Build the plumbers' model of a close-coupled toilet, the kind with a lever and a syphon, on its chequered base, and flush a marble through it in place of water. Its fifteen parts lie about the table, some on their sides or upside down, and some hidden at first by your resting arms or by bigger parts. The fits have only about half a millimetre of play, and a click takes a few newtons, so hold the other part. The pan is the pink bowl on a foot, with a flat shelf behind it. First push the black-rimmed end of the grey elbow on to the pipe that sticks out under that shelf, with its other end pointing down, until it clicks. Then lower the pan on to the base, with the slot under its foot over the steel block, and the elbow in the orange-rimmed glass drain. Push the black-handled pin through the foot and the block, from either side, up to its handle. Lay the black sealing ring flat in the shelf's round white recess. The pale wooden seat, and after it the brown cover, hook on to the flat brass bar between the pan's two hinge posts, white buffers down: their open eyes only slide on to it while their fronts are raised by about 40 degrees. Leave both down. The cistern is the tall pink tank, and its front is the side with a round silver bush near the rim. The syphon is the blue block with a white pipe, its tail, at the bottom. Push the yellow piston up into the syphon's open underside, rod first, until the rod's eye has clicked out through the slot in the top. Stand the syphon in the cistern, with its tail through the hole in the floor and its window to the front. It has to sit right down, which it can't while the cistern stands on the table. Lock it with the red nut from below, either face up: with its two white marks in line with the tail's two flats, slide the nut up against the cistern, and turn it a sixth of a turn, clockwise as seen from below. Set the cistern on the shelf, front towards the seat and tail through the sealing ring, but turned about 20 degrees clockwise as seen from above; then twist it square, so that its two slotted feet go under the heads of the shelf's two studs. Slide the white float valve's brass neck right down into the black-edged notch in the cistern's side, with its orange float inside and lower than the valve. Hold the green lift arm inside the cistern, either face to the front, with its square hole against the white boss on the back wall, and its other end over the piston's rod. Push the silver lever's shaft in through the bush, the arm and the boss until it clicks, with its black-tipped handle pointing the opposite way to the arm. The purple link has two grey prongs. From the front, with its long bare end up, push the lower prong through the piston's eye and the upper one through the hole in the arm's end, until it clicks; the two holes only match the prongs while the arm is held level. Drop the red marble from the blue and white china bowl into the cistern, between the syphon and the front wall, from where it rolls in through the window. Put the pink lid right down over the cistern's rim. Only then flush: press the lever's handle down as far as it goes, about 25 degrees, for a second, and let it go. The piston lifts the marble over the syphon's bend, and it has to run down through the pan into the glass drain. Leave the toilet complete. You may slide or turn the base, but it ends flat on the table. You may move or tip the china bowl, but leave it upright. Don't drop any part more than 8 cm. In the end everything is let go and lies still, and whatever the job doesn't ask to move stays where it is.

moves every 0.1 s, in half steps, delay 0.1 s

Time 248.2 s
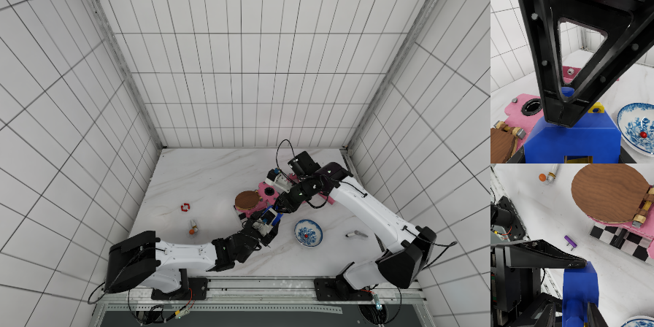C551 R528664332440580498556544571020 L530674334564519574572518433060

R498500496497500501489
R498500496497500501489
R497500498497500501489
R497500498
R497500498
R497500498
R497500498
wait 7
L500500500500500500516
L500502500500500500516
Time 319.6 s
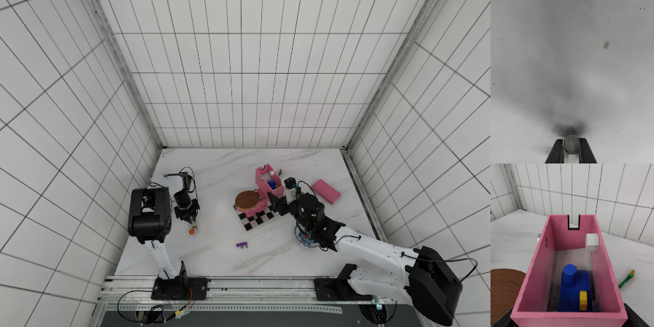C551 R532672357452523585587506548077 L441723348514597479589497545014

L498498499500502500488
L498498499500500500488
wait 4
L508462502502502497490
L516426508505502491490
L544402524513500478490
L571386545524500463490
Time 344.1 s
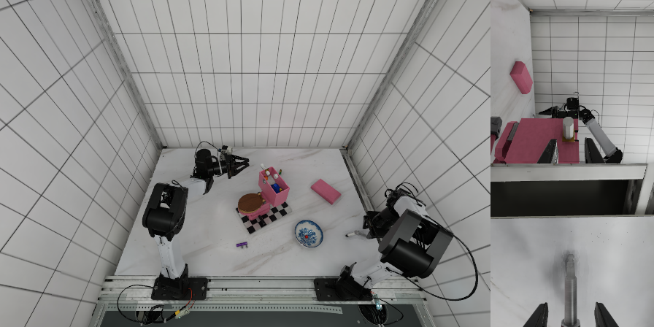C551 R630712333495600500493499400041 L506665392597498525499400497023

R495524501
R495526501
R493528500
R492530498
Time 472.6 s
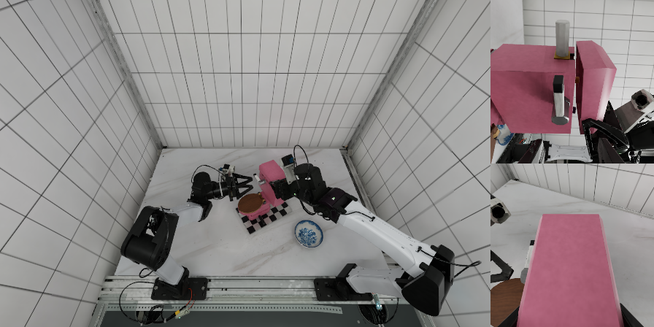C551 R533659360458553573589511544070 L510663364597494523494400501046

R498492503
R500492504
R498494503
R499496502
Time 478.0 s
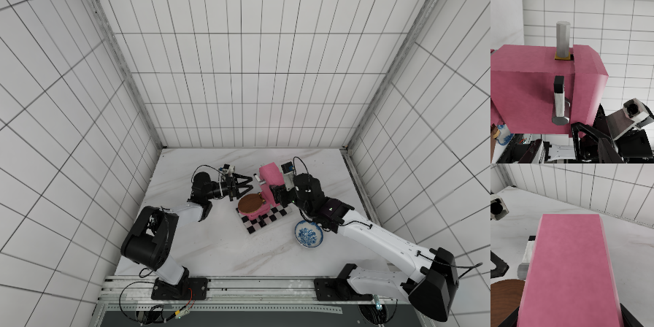C551 R532663359459546579590506543070 L510663364597494523494400501046

R501508503
R499508502
R501508503
R499506502
R499506502
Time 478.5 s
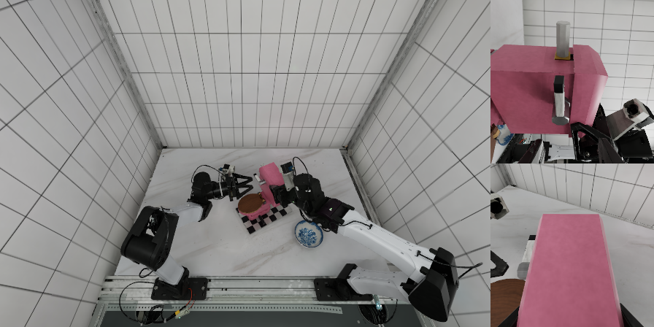C551 R532663359459546579590505544070 L510663364597494523494400501046

R499506502
R499506502
R499506502
R499506502
R499506502
R500506500
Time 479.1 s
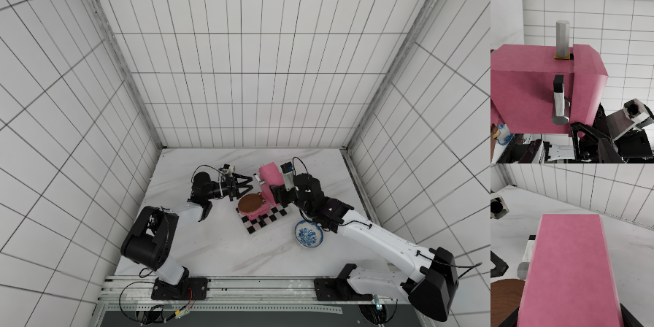C551 R532663359459546579590504544070 L510663364597494523494400501046

R500506500
R500506500
R500506500
R501506498
R501506498
R501506498
R501506498
R501506498
R501506498
R501506498
R501506498
R501506498
R501506498
R500502500500502500516
R500500500502500501516
R500500500502500501514
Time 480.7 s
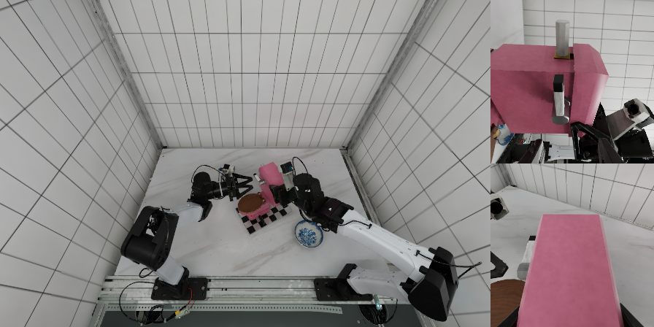C551 R532664359459546579590504544076 L510663364597494523494400501046

R501490498
R507470485504500505500
R511456469504500505500
R517442459506500506500
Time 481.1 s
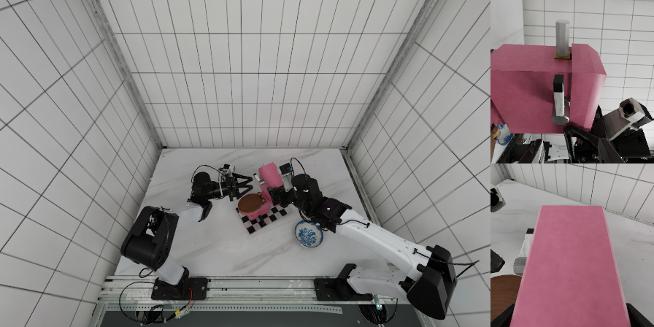C551 R533666358460549577590504544083 L510663364597494523494400501046

R522422455509500508500
R517426468511502509500
R510438483511502509500
R504454493509502508500
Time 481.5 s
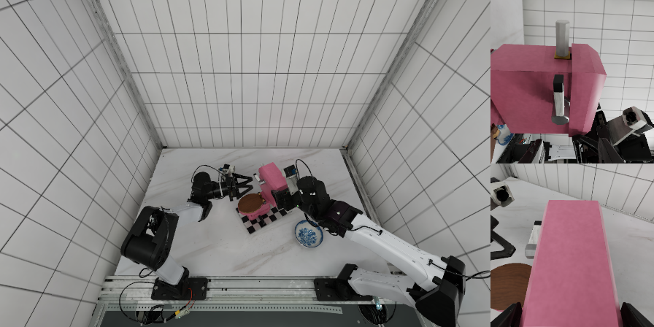C551 R535662353459550577589504545083 L510663364597494523494400501046

R503460495509502508500
R502456497509502508500
R501454498511502509500
R501456498511502509500
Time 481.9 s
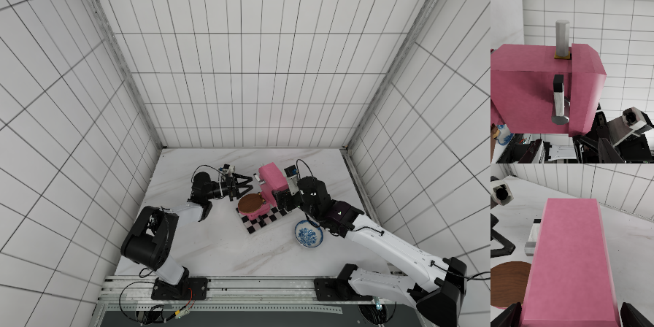C551 R536661352460550577589504545083 L510663364597494523494400501046

R500466500509502508500
R499480502507502504500
R496490502
R495494504
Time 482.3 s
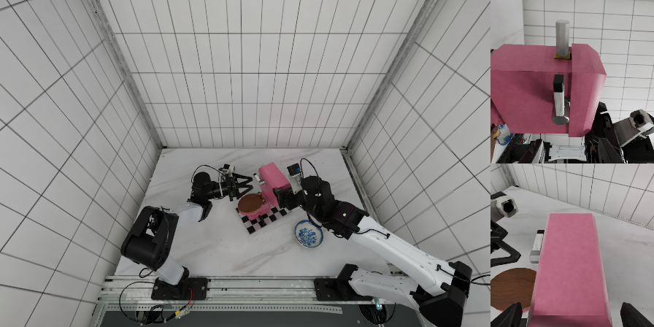C551 R536657352459546579590505544084 L510663364597494523494400501046

R496496502
R498498503
hold
hold
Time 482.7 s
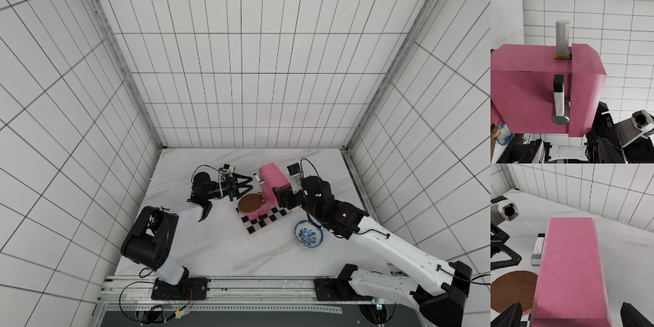C551 R536656352459545579590505544084 L510663364597494523494400501046

hold
R500504500
R500504500
R500504500
R500504500
R500504500
R500504500
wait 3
R514476504491502504500 L497488498499494506460
R527450505486504508500 L494476499498488515460
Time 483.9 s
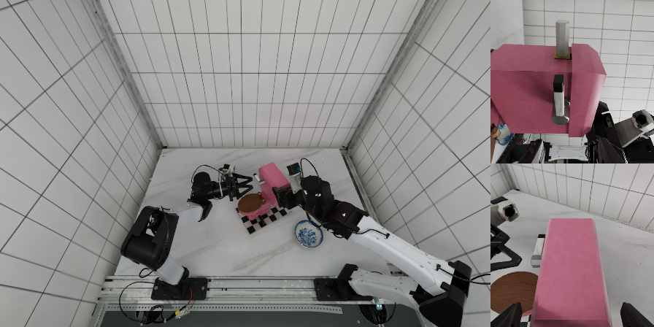C551 R535656352459545579590505544084 L510664364597495523494400501036

R538428507480506514500 L490462497498484520474
R533454499480504509500 L493462500501486517500
R543490495468504511500 L500474519498482522500
R554516495457504514500 L509494536491476530500
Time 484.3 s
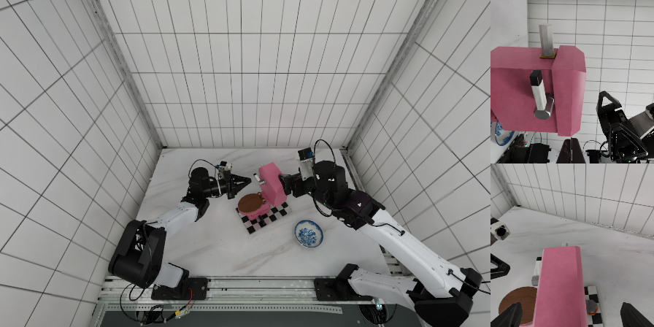C551 R540642355458543580591514540084 L508657363596501529501400500000

R566544500452506518500 L524506554489474533500
R562560493452506522500 L532508563493472535500
R539566486459500517500 L524520557494478529500
R534576483460498520500 L514544543493482524500
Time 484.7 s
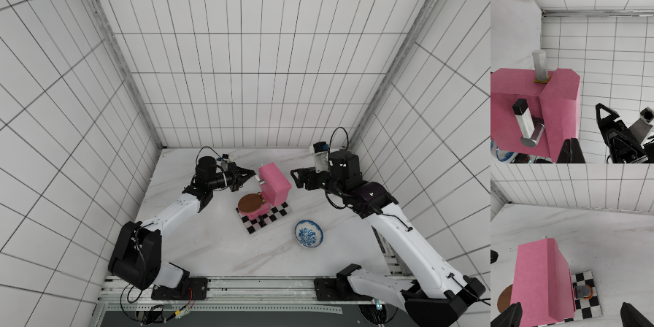C551 R552644359461553575592528529084 L512654371591513538513401503000

R536586487459500522500 L505556526491486518500
R537582489463500520500 L504542516495492513500
R537580489463502522500 L507524509500496507500
R534580490462500524500 L504512505
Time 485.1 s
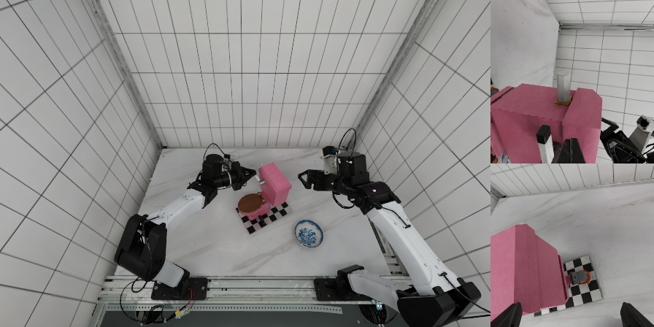C551 R559653359458560568590540520084 L513661375587522543521403508000

R532576489463500522500 L506506501
R534580490462500524500 L507504500
R533582487461500526500 L505504499
R532578486465500523500 L505504499
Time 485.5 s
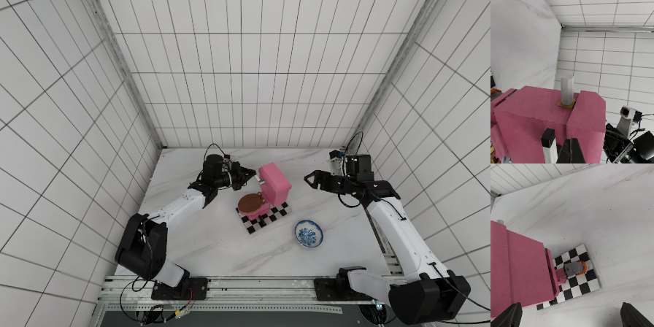C551 R567661361455565561585551508084 L513662376587523544521403508000

R530584485465498523500 L504504500
R526584483468498523500 L504504500
R530588485468498523500
R528594484471498522500
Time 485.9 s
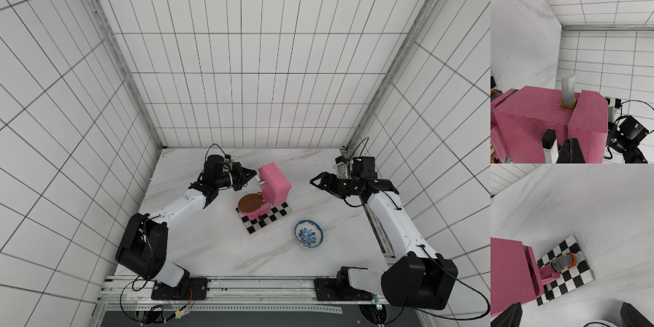C551 R575672363451569553580560495084 L513662375587523544522403508000

R523596486473498521500
R521596485476498521500
R509564489485496517500
R506564490489496514500
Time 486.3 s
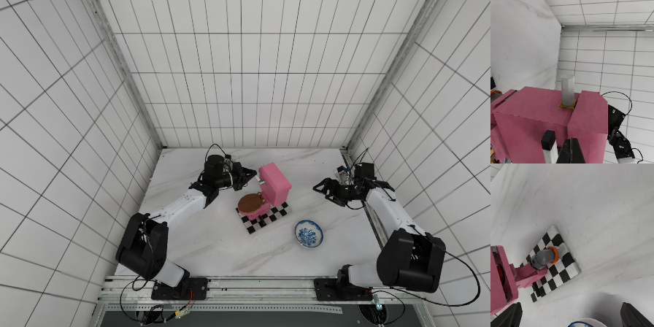C551 R581686363447572545574565483084 L514662376587523544522403507000

R505568491492496514500
R509584489489496514500
R507572488490498513500
R502558489493496512500
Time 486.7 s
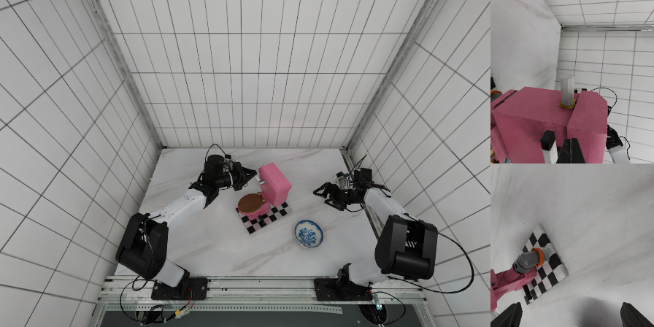C551 R584696363445573541571567478084 L514662376587523544522403507000

R499544490497496510500
R499546490496496511500
R500546484494498510500
R499540483494498510500
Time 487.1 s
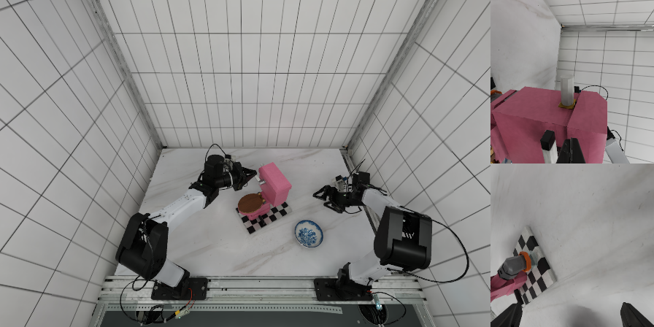C551 R585703365444572540570567477084 L514662376587523544522403507000

R497532482495496509500
R494528483494496510500
R493530480494496510500
R493530480494496510500
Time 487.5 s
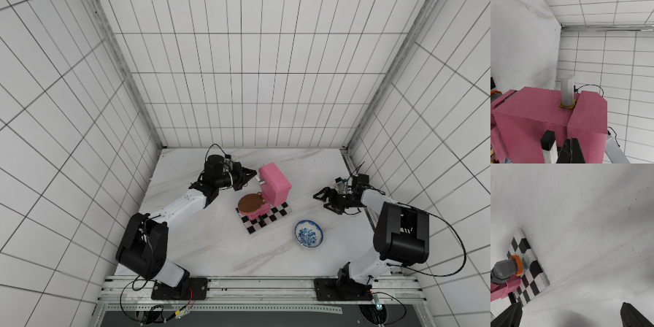C551 R586707365443572540570568476084 L514662376587523544522403507000

R493530477494498510500
R492522479494498510500
R491518476494498510500
R490512478494496510500
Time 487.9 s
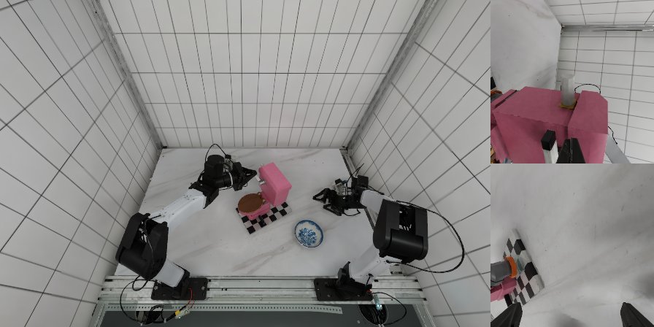C551 R587709365443572540569568476084 L514662376587523544522403507000

R490512478492496509500
R488512477492496509500
R488510477493496508500
R490510478493498508500
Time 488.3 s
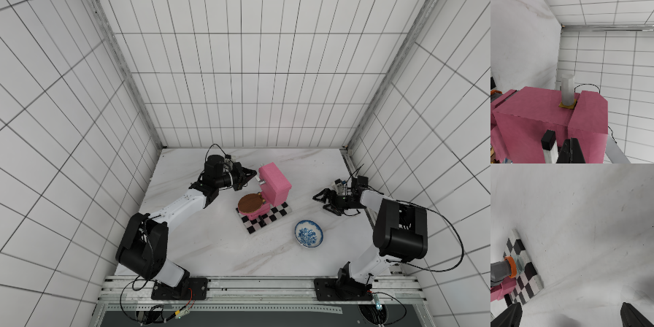C551 R587710365442571540569569476084 L514662376587523544522403507000

R493508480494498506500
R497504486495500504500
R497502493
R498502496
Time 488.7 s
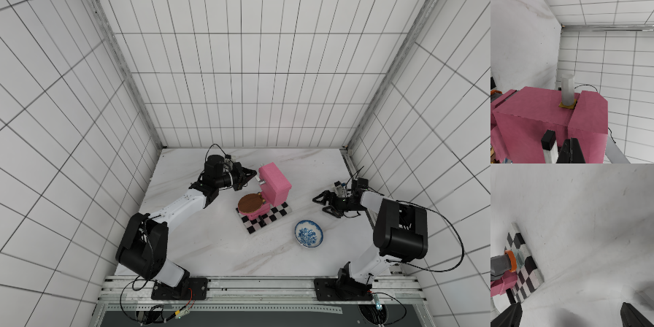C551 R586710363440571538567570475084 L514662376587523544522403507000

hold
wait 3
L500506500
L500512500
L500516500
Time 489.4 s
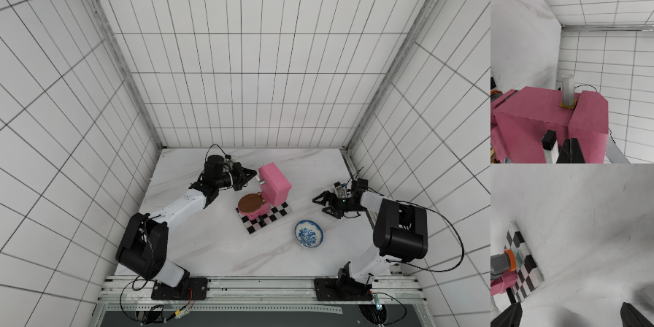C551 R586711362440571537567570475084 L513663375587523544522403507000

L499518502
L497516505
L496512507
L496508507
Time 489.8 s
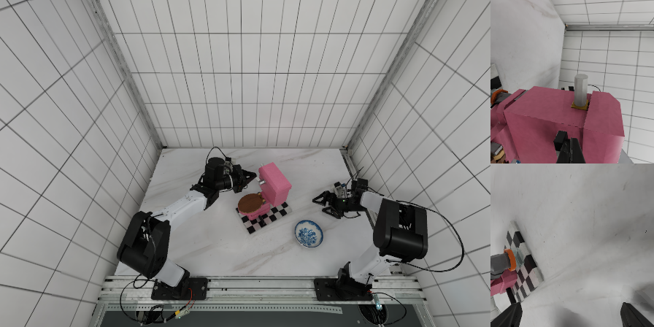C551 R586711362440571537567570475084 L513666375587524544523403508000

L495514504
L496518502
L496518502
L498520499
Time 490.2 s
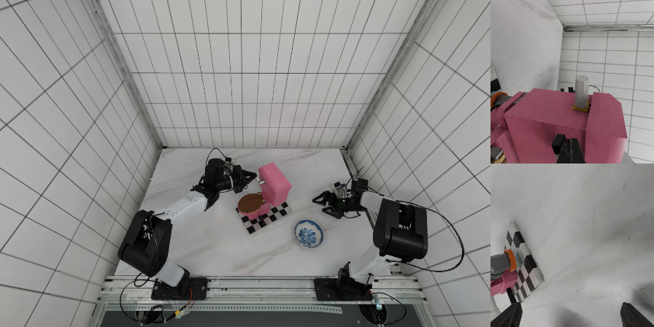C551 R586711362440571537566570474084 L514667376587522544522403506000

L502520497
L502518497
L500514500
L500510500
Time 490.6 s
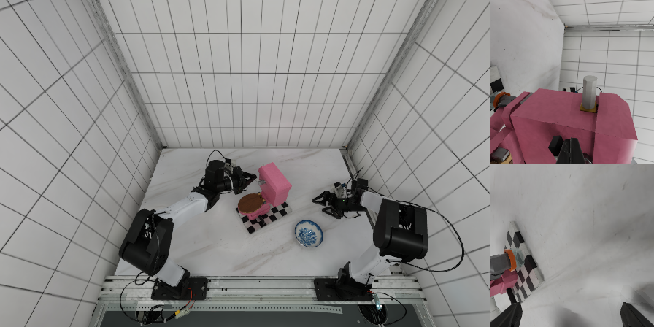C551 R586711362440571537566570474084 L514668376587522544522403506000

L498510499
L498510499
L498510499
L498510499
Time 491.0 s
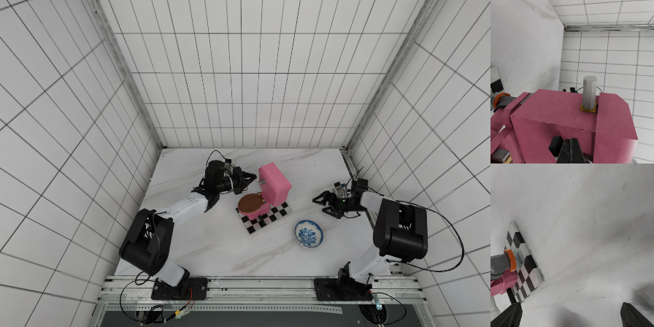C551 R586711362440570537566570474084 L514669376587522544522403506000

L498508499
L500508500
L500508500
L500508500
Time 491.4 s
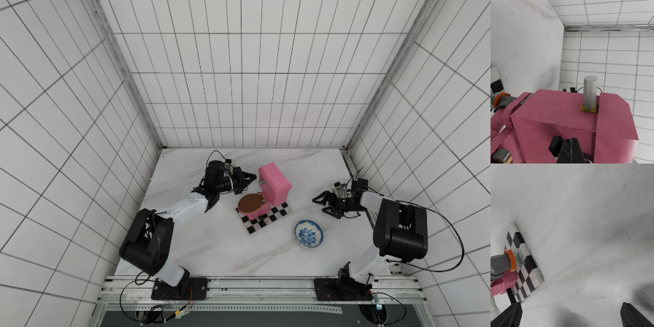C551 R586711362440570537566570475084 L514669376587522544522403506000

L498508499
L498508499
L498506499
L498506499
